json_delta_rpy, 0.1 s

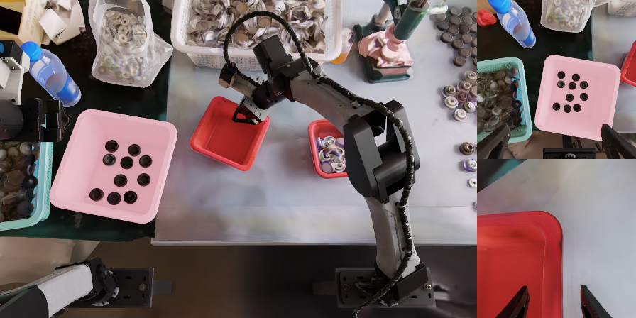R 422 7 41, 5 56 -83, 89 -40 -22, 52. L 268 352 312, 44 0 -90, -2 -100 -1, 93. Camera -2 9 863, 34 0 -94, 0 -100 -1

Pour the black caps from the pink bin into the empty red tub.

{"right": {"rotation": {"roll": 0.1, "pitch": -0.1, "yaw": -0.2}}}
